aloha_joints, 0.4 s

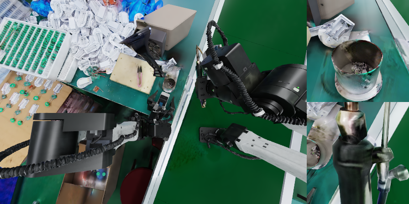R joints 47 64 55 -60 15 33, 196 -165 156, 42 8 -90, 19 -98 1, 32. L joints -86 117 34 50 -62 -29, 172 -39 36, 90 -34 -26, -35 -94 0, 78. Camera 51 0 552, 17 3 -99, 5 -100 -2
[-1.506, 2.040, 0.598, 0.872, -1.077, -0.510, 0.83, 0.812, 1.119, 0.966, -1.054, 0.257, 0.570, 0.34]

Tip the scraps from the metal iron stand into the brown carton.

[-1.630, 1.567, 0.345, 0.558, -0.978, -0.564, 0.85, 0.971, 1.019, 0.778, -0.955, 0.231, 0.505, 0.00]
